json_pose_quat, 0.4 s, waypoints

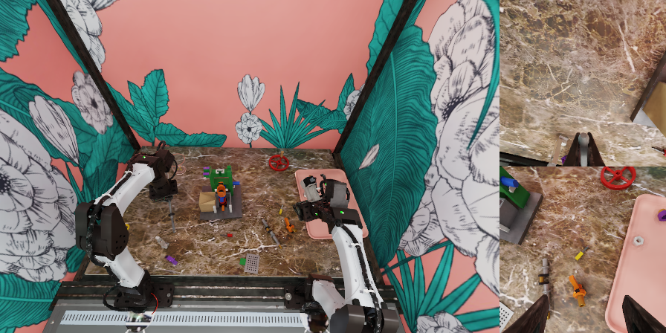R 278 -272 188, 58 30 -75, 37 -93 -9, 69. L 330 267 122, 5 4 -100, 32 -95 -2, 8. Camera -122 -60 910, 63 -1 -78, 1 -100 2
{"right": {"position": [0.278, -0.272, 0.188], "rotation": [0.106, -0.922, -0.161, -0.335], "gripper": 0.069}, "left": {"position": [0.330, 0.267, 0.122], "rotation": [0.016, -0.987, -0.160, -0.026], "gripper": 0.008}}

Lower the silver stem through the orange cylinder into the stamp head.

{"right": {"position": [0.315, -0.166, 0.164], "rotation": [0.268, -0.801, -0.321, -0.429]}, "left": {"position": [0.300, 0.250, 0.221], "rotation": [0.110, -0.980, 0.045, -0.158], "gripper": 0.000}}
